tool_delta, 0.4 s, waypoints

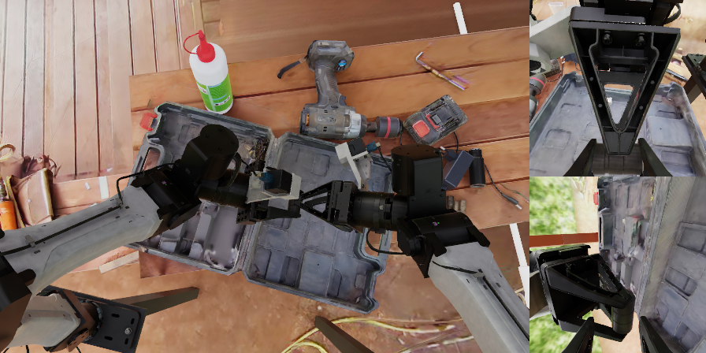R 72 620 114, -87 46 17, 46 89 -7, 42. L 53 629 117, 91 39 -14, -15 -2 -99, 38. Camera 769, 0 97 25, 100 0 0

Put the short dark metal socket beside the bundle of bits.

R499504517499495501499 L500500500500500500485
